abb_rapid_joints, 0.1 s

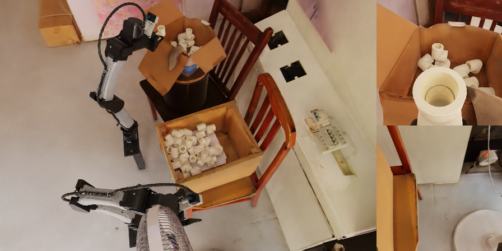R joints -19 50 64 -48 -14 -9, 269 -280 308, 85 -3 -53, -4 -100 0, 93. L joints 42 81 132 -75 -1 -1, 226 439 508, 67 63 -41, 69 -73 1, 32. Camera 194 -527 1348, 9 50 -86, 99 -17 0
T_ROB_R: MoveAbsJ [-19.4,50.2,64.3,-47.7,-14.2,-9.4], vmax, fine, tool0;
T_ROB_R: g_MoveTo 93.2;
T_ROB_L: MoveAbsJ [41.9,80.9,131.7,-74.7,-1.3,-1.0], vmax, fine, tool0;
T_ROB_L: g_MoveTo 32.5;

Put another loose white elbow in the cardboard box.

T_ROB_L: MoveAbsJ [42.8,82.1,132.0,-71.1,0.2,0.0], vmax, fine, tool0;
T_ROB_L: g_MoveTo 27.4;
